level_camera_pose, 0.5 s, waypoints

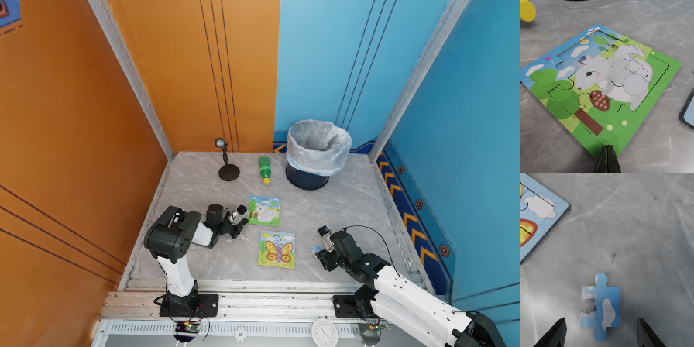R 244 850 302, -27 82 50, 88 -1 48, 54. L -70 880 448, 71 51 48, 55 1 -83, 0. Camera 897, 0 77 64, 100 1 0
R561712325473582550588499548054 L483720362571551548555501417000

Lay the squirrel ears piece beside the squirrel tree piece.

R561718325473583548588500548055 L481723360569556546557498418000
